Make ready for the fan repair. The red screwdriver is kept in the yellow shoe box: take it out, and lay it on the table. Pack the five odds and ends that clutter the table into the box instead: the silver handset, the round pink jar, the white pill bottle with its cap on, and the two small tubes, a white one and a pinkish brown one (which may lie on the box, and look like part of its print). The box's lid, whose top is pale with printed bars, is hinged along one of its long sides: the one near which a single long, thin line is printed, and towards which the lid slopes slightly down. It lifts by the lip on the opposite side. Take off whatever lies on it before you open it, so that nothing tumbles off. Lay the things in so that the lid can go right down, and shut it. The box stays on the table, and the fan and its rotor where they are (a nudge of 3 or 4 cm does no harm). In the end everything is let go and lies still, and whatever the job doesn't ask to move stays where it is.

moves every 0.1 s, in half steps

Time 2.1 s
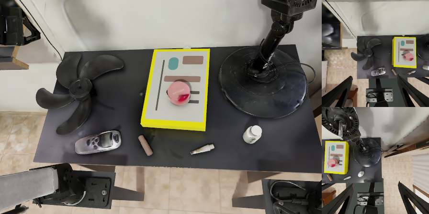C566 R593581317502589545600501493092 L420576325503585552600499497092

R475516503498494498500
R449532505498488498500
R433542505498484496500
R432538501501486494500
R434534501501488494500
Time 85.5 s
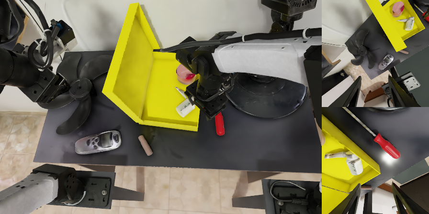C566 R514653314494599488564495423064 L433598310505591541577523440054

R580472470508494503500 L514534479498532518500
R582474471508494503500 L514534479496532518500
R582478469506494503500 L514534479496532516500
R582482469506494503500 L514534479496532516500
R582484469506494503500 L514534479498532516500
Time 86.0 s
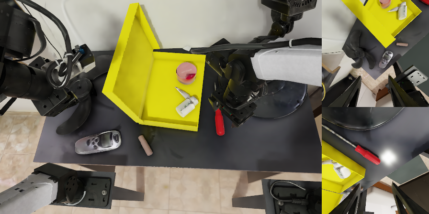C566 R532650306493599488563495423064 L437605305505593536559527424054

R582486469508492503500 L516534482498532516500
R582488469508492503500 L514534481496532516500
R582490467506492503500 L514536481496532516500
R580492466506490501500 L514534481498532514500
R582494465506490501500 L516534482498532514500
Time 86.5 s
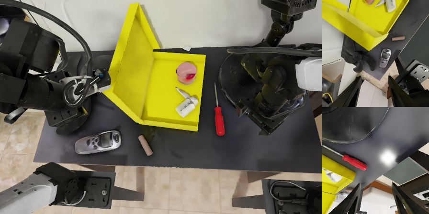C566 R548649300492599490563497422064 L440612301505595532539528412054

R584494463506490501500 L516534484498532514500
R585496461504490500500 L516536484497532514500
R555496472504488500500 L518542482496536516500
R528498481502486500500 L520548478496542516500
R511500487502488498500 L523554476494546517500
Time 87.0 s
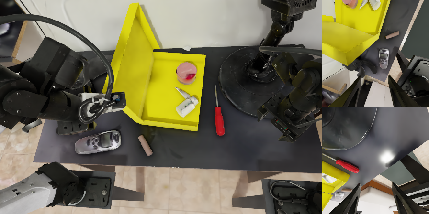C566 R559648297490599491563499423064 L444618297505596529519528406054

R507500489502492498500 L523554476494548517500
R507500489502494498500 L524556478494548517500
R507500489 L524558478494548517500
R507500493 L524558478494548517500
R507500495 L524558480492548517500
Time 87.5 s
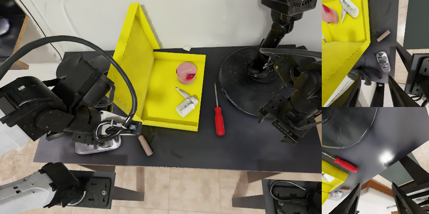C566 R559648295490599491566500425064 L450630293506597524484524404054

R504502496 L522558484492550517500
R504502498 L522560484492550517500
L522560486490552515500
L522560486488552515500
L521560488487552513500
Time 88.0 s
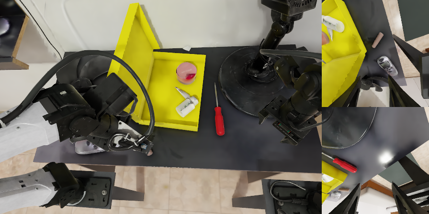C566 R560648295491599491566500425064 L455640293503598518454518413054

L524562486485554512500
L526562487485556510500
L526562485483556508500
L522558486483552506500
L520552486483548506500
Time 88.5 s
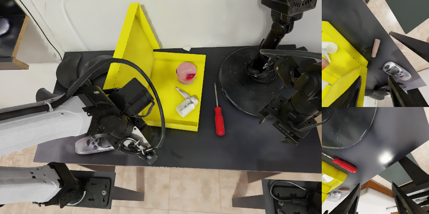C566 R560648295491599492566499425064 L461651295503599510429509430054

L516544486485542504500
L510530485488530503500
L509524487490526501500
L511522491490522501500
L513522491490522501500
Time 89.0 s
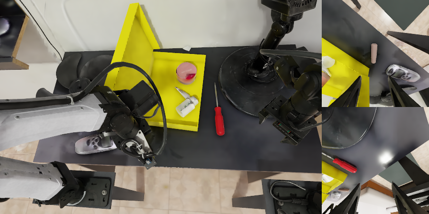C566 R560648295491599492566499425064 L462656295501600504419503442054

L513520495492520499500
L518516500494520497500
L518516500494518497500
L516512500494516497500
L516506500496512496500
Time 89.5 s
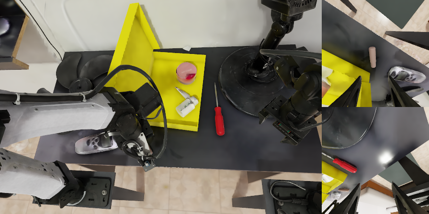C566 R560648295491599492566499425064 L462660294500600501414500449054

L516500502496508496500
L514500502496506496500
L514500502
L514498502
L510498503
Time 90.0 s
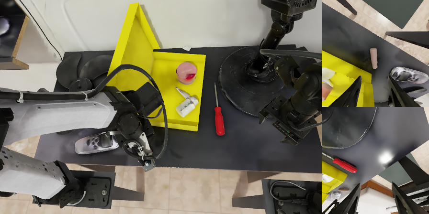C566 R560648295491599492566499425064 L464660295501600500412501452054

L506500501
hold
hold
hold
hold
L499528494502494500500
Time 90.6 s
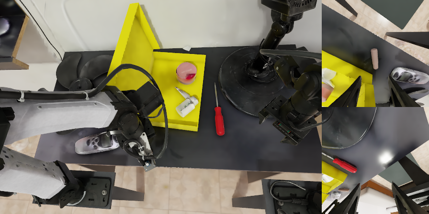C566 R560648295491599492566499425064 L465660295503600500412503453054

L494556485502488500500
L481566472497486506500
L468570464491488511500
L478566478493490509500
L480556484495494508500
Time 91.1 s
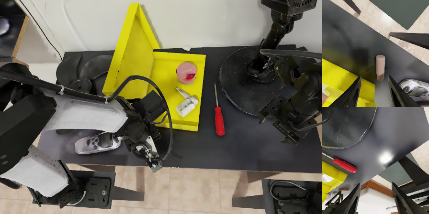C566 R560648295491599492566499425064 L467672296505600502414506449054

L476546479495494508500
L478532480495496508500
L478526480495496508500
L478518482495496508495
L480512482495496506495
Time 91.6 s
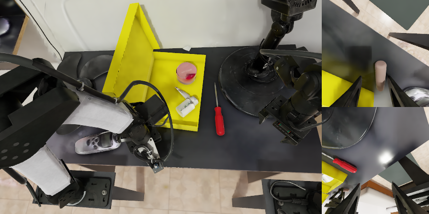C566 R560648295491599492566499425064 L467676295504600501414504449051

L480510482495496506494
L480508482497496506494
L480508482497496506494
L480508482497496506494
L483506486497496506494
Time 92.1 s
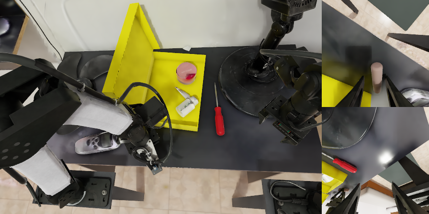C566 R560648295491599492566499425064 L465677294503600500415503448040

L489504493498498504494
L494502495500500502494
L494502495500500502494
L496502498500500502494
L498500502500500500494
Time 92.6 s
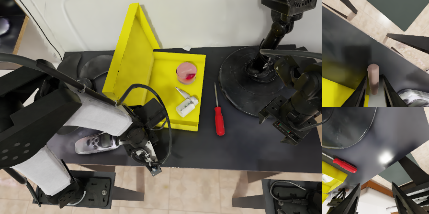C566 R560648295491599492566499425064 L465677293502600500415502447031

L500500502500500500494
L500500502500500500494
L500500502500500500494
L500500502500500500494
L500500502500500500494
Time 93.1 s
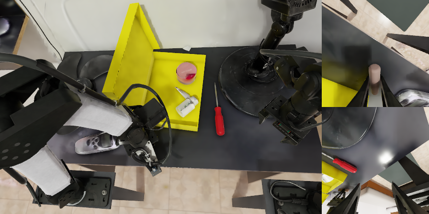C566 R560648295491599492566499425064 L465677293502600500415502447020

L500500502500500500494
L500500502502500500495
L500500502500500500495
L502484504500500500507
L504468504
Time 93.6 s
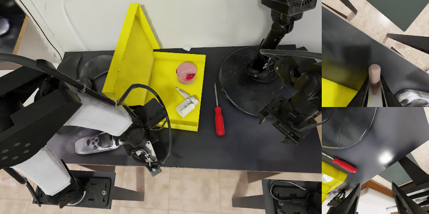C566 R560648295491599492566499425064 L464677292501600498415500447020

L509440507
L522414518509502493500
L533428530511502487500
L531456529511500487500
L522478518507500493500
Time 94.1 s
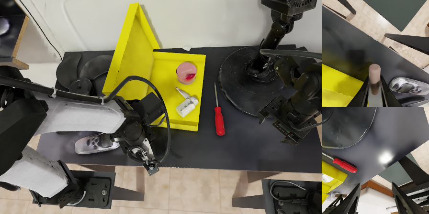C566 R560648295491599492566499425064 L463669292500600498415499447020

L517482514505502494500
L517482514507500495500
L518482516507500493500
L517484514507500495500
L513488511505500494500
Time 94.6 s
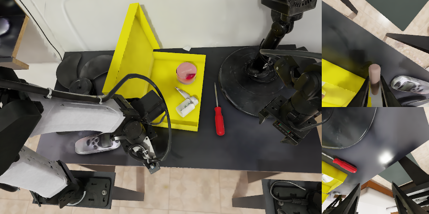C566 R560648295491599492566499425064 L465667294502600500415501447020

L506494505
hold
hold
hold
hold
L506482501500498500500
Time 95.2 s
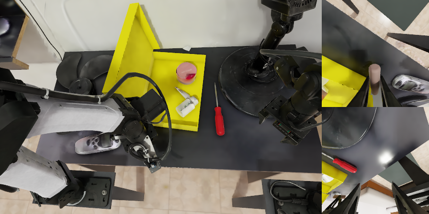C566 R560648295491599492566499425064 L465666294502600500415502447020

L514466502500494502500
L539446512506486501500
L562438523510478499500
L565444535512472497500
L558454544512468497500
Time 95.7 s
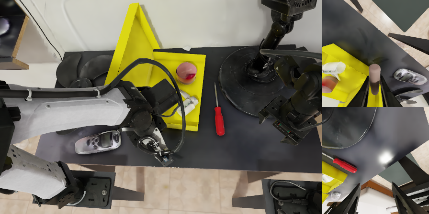C566 R560648295491599492566499425064 L474655297502600504420504441020

L544470559508468501500
L535484568506468505500
L524498561504474504500
L513502570506472503500
L506502577506472503500
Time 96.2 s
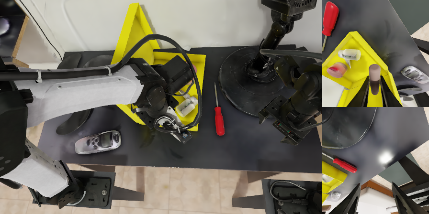C566 R560648295491599492566499425064 L482649309503599510430510429020

L507502587506470503500
L501506566504476504500
L501512566504476502500
L498514572504474502500
L499516588506472501500
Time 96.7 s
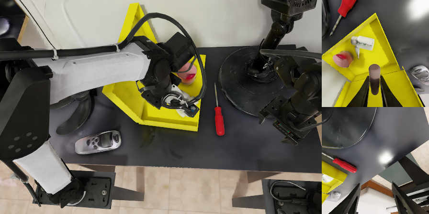C566 R560648295491599492566499425064 L485648322504599515441514421020

L497516566504478500500
L495520564502476500500
L496524572502474498500
L495528588504470496500
L491528565502476500500
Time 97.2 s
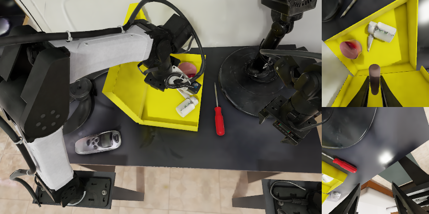C566 R560648295491599492566499425064 L485648337503598519453519413020

L495530568502476498500
L498532576503474494500
L494538590503470492500
L493536568501476494500
L495540566501476494500
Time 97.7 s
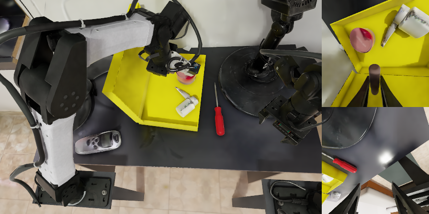C566 R560648295491599492566499425064 L484651352503597523468523408020

L498544570501476492500
L497552584501470490500
L493548564499476492500
L496552552497480492500
L501556548499482492500
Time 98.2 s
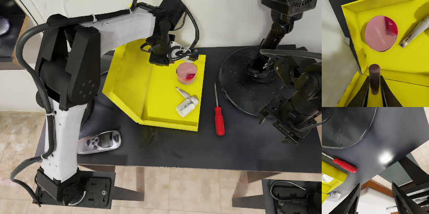C566 R560648295491599492566499425064 L485656364504596526481527405020

L504566541499484492500
L497576526496488496500
L495582510494492497500
L496578504494494497500
L492570497494494497500
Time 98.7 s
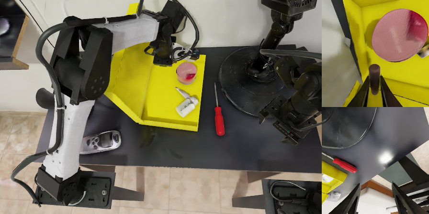C566 R560648295491599492566499425064 L486664370506595529486530405020

L487570489492496499500
L482574482490496501500
L480576480488496503500
L480572480488496503500
L480568480488496503500
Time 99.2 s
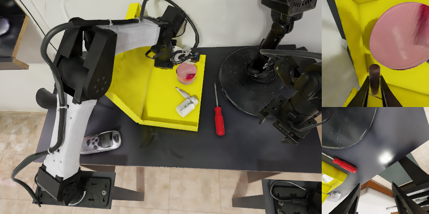C566 R560648295491599492566499425064 L486669370506595530487530406020

L483560486490496503518
L487556493490496501518
L490552499490496501510
L492546501492496501500
L492538501492496501500
